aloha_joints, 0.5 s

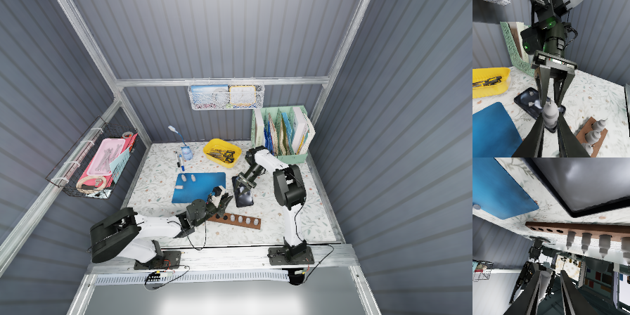R joints 21 119 95 -86 -47 41, 269 -70 129, -48 60 -63, -58 -76 -29, 27. L joints -58 84 25 48 -9 -4, 234 -28 157, 64 -75 -19, -75 -66 7, 19. Camera -130 -60 892, 63 -1 -77, -3 -100 -1
[-1.017, 1.470, 0.428, 0.842, -0.153, -0.073, 0.21, 0.366, 2.075, 1.658, -1.503, -0.816, 0.719, 0.29]

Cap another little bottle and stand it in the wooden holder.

[-1.255, 1.504, 0.434, 0.502, -0.738, -0.480, 0.16, 0.389, 2.044, 1.714, -1.340, -0.538, 0.166, 0.30]
